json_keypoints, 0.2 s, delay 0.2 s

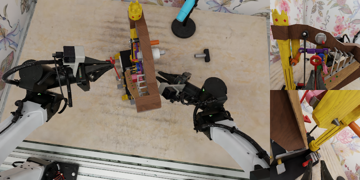R 377 -55 156, 46 87 -19, 74 -26 62, 15. L 346 100 280, 33 -94 7, -94 -32 7, 3. Camera 159 1 764, 25 4 -97, 13 -99 -1
{"right": {"points": [321.4, -158.8, 179.1, 364.0, -50.4, 145.6, 389.6, -59.3, 167.1]}, "left": {"points": [307.1, 213.1, 270.8, 335.5, 96.4, 280.5, 357.4, 103.9, 278.8]}}

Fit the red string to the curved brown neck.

{"left": {"points": [302.8, 194.6, 284.8, 331.2, 78.4, 298.7, 350.1, 84.8, 298.8]}}
